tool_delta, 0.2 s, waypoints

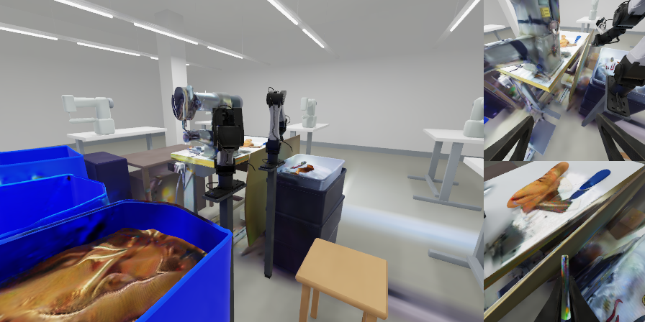R 231 288 1616, -24 65 72, 96 5 28, 11. L -66 185 1127, 13 38 92, 99 0 -14, 91. Camera 369, 0 26 97, 100 0 0

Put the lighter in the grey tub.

R490528478484506510489 L500500500500500500501
